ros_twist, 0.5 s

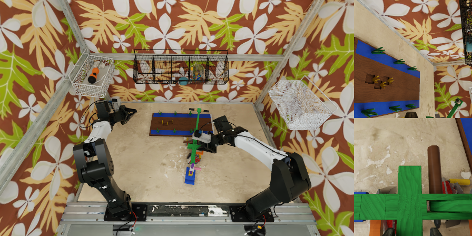R 299 -67 126, 11 65 -75, 99 -16 1, 32. L 480 307 209, 68 -64 -34, 3 -44 90, 0. Camera -109 64 874, 63 0 -78, 0 -100 1

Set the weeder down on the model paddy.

right_twist: {linear: {x: 0.001, y: -0.003, z: -0.001}, angular: {x: -0.01, y: 0.00, z: -0.01}}
right_gripper: {position: 0.027}
left_twist: {linear: {x: 0.000, y: 0.000, z: 0.000}, angular: {x: 0.00, y: 0.00, z: 0.00}}
left_gripper: {position: 0.000}
